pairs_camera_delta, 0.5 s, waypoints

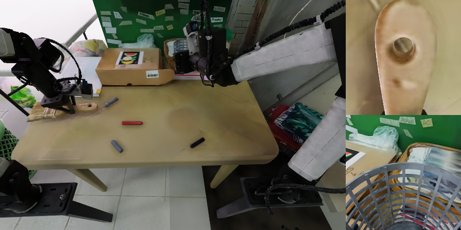R 45 -225 592, -38 -49 79, 91 -34 23, 84. L -366 -24 568, 11 59 80, 16 78 -60, 26. Camera 492, 2 -60 -80

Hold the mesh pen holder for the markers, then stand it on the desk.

R: position x=-2 y=+65 z=-71 rotation rx=+2.4 ry=-2.1 rz=+1.8 grip=-41 | L: position x=+13 y=-3 z=-12 rotation rx=-0.1 ry=+1.4 rz=-0.4 grip=-26
